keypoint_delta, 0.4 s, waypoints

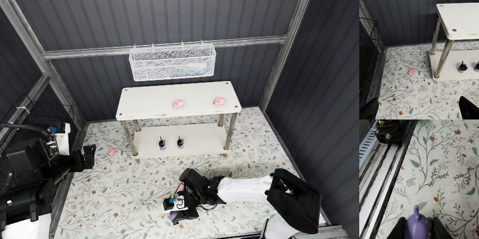R -51 801 244, -69 67 -27, -34 3 94, 34. L -342 499 357, -1 48 88, 100 -1 1, 94. Camera 874, -3 72 69, 100 4 0

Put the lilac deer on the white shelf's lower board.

R500490500494498506497495497 L500500500500500500500501500
